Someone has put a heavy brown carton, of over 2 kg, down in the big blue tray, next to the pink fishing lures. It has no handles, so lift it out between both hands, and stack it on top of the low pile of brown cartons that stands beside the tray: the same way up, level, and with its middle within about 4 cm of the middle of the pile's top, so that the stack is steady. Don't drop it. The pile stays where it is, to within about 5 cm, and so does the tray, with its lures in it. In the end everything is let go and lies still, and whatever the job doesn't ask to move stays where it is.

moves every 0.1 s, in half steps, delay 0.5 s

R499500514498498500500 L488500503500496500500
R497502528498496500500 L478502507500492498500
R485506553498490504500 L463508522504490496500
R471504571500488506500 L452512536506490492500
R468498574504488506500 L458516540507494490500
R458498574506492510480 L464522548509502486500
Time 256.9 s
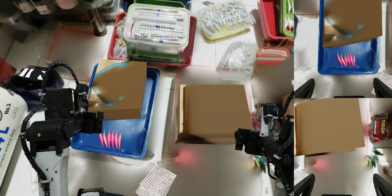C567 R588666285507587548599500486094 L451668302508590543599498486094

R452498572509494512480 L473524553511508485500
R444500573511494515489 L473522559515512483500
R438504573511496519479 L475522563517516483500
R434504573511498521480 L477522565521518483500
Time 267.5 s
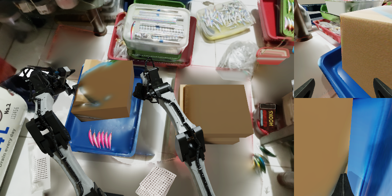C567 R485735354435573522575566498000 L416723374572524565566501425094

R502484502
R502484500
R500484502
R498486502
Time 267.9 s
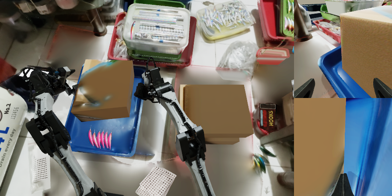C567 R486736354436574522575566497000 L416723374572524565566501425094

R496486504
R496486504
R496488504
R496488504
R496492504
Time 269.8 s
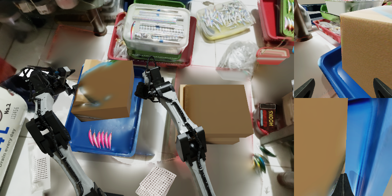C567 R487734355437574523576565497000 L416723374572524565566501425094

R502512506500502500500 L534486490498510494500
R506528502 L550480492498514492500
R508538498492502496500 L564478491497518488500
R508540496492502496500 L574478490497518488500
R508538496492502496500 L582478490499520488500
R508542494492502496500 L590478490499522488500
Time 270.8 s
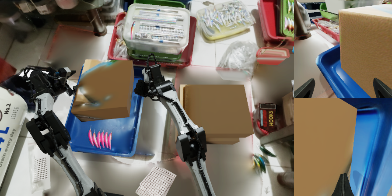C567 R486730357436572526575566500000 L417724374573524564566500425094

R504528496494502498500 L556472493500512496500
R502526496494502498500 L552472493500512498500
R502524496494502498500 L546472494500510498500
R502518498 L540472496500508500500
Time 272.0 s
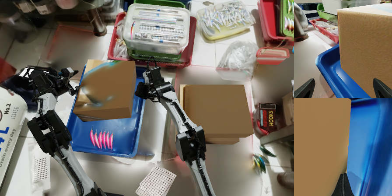C567 R487736356437574524576565497000 L420725374573524564565501424094

L532472496502508500500
R502502498 L532474498502508498500
L530476499502508496500
L528476499502508494500
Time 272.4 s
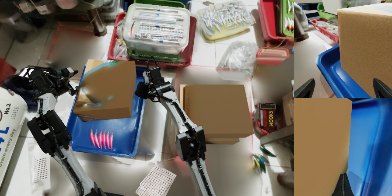C567 R487735357437574525575566497000 L420725374573525564565502424094

L522478497502508492500
R496500500 L516478497502506492500
R492500498 L514478497502506492500
R494500498 L512478497502506492500
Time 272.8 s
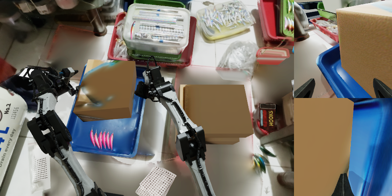C567 R487734356437574524576565497000 L421724374572527564566504425094

R496500500 L512478497502506492500
L512478497502506492500
L512478497502506492500
L512478497502506492500
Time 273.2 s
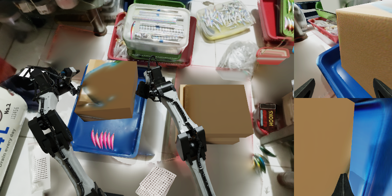C567 R488735357437574524576565496000 L422724374572527563565504424094

L512478497502506492500
L512478497502506492500
L512478497502506492500
L512478497502506492500
L512478497502506492500
L512478497502506492500
L512478497502506492500
R498496500 L512478497502506492500
R498496500 L512478497502506492500
R472484491504492506500 L524478497501510488500
R445470485507486514500 L536476496501514484500
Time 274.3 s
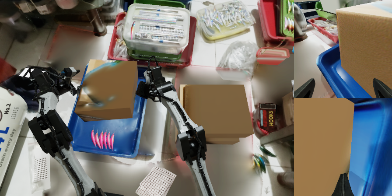C567 R488735357437574524576565496000 L422724374572527563565504424094

R421458478509480520500 L546476496501518480500
R419456478509480520500 L548476496501518480500
R400444469511474525500 L564468493501524476500
R378432462514468531500 L580460490501528472500
R366424455516464535500 L595446485500534466500
R368424456516464535500 L593446485500534466500
R370424456516464535500 L591446485500534466500
R372424456516464535500 L591446485502534466500
R372424456516464535500 L591446485502534466500
R372424456516464535500 L591446485502534466500
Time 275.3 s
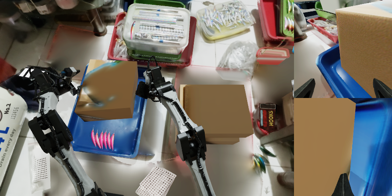C567 R487735357437574525576565496000 L422724374573528563565503424094

R372424456516464535500 L591446485502534466500
R372424456516464535500 L591446485502534466500
R372424456516464535500 L589446486502534466500
R372426456516464535500 L591446485502534466500
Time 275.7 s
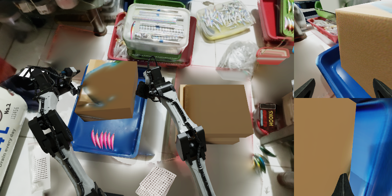C567 R487735357437574525576565496000 L422724374573528563565503424093

R370424456516464535500 L591446485502534464500
R370424456516464535500 L591446485502534464500
R372424456516464535500 L589446486502534464500
R372424456516464535500 L589446486502534464500
R500500500500500500500 L500500500500500500500
hold
R492498496 L506498500
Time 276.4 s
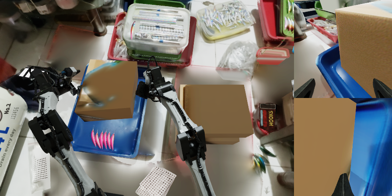C567 R488735357437574525576565496000 L422724374572528563565504424093

R490496496 L508498500
R488498495 L508498500
R494484494 L504498500
R498472494502500500500 L498498500
R515454487504502496500 L490496496502500498500
R533436482504506490500 L482492493
R553424475505510482514 L475490487
R569408481509514476507 L469486482502500494500
R583422478507514470519 L467484474502498492500
R589444474502514466514 L462480468502498490500
R595480467494514466529 L462478464501498488500
R594506465488514469520 L464476464501500488500
R583508472489512475510 L464476468501498488500
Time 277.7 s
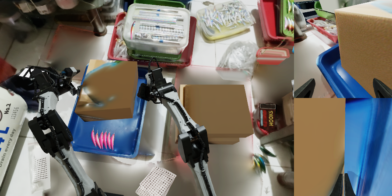C567 R492733352443579525580560493009 L423724373573529562564505423093

R583526476485512475506 L463478474504496492500
R583536476483512475506 L461478478504496494500
R583546476481514475500 L459480482504494496500
R585554474479514475500 L459480484504494496500
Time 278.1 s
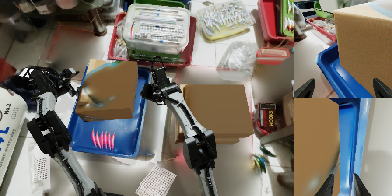C567 R498726350452583529585553492041 L422723371574528561563503423093

R587558474475514473500 L459480486504494496500
R589562474475514473500 L459480486504494496500
R589568472473514473500 L459480486506494496500
R589574472473514473500 L459480486506494496500
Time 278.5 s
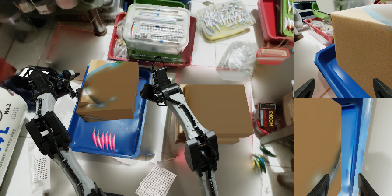C567 R499726349452582530585552493046 L423723369575527560562501422093

R587578472471514471500 L459480486506494496500
R587578472471514471500 L459482488506494496500
R589578472471514471500 L464484492504494498500
R589578472471514473500 L472492497504494502500
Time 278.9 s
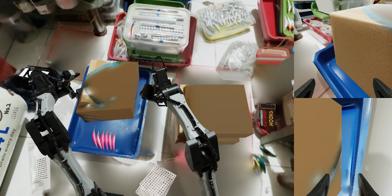C567 R499726349452582531585552493046 L423723368575527560562500422093

R589578472471514473500 L474500503502494506500
R587578472471514471500 L476508505500494506500
R589578472471514471500 L480510507500494506500
R585576472471514471500 L486510507500496506500
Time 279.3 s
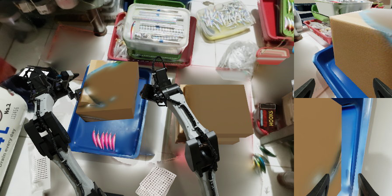C567 R499726349452582531585552493046 L422720366577523560562498421094

R585576472471514471500 L490510508500496506500
R585576472473514473500 L494510508500498506500
R585576470473514473500 L494508506
R564570467473510477500 L496508506
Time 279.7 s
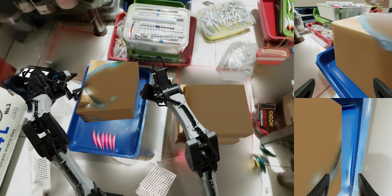C567 R499726349452582531585552493046 L420719366576522561563499422094

R509524472486500491500 L496506504
R505520474487500487500 L498506504
R505520474487500487500 L500506502
R507520474487500489500 L500508500
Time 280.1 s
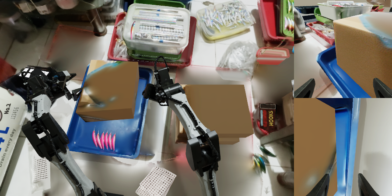C567 R510733349461588528588544483047 L420719366575523561563499423094

R505518474488500493500 L502510500
R505518474488500495500 L502510500
R505518476488500495500 L502510500
R505518476488500497500 L500508500
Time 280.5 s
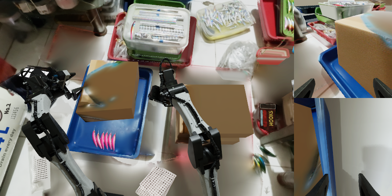C567 R510733349461588527588544484048 L419719367575524562564501423094

R505516476488500497500 L500508500
R505518476488500497500 L500508500
R505516476488500497500 L502508498
R505516476488500499500 L502506498
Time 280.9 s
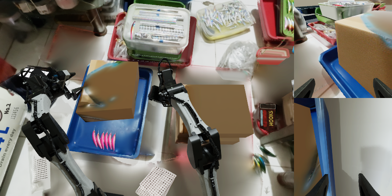C567 R510733349463589528589542484048 L419719367575524562564501423094

R505516478488500499500
R505516478488500499500
R505516478488500499500
R505516478488500499500
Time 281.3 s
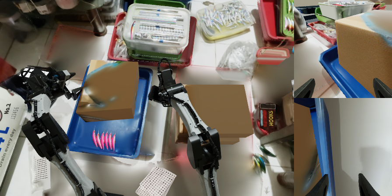C567 R510733349463589528589542484048 L419719367575524562563501423094

R505516478488500499500
R505516478488500499500
R513516475488500499500
R519514475488500499500
R523514475488500499500
R523520471488500499500
R524526469488500499500
R524526469488500497500
R527526471488502497500
R526528469488502495500
R527528471488502495500
R527524473486502495500
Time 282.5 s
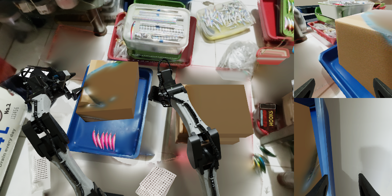C567 R509734348462588528589543485048 L419719367575524562563501423094

R529526471484502495500
R529526471484502495500
R529526471484502495500
R529526471484502495500
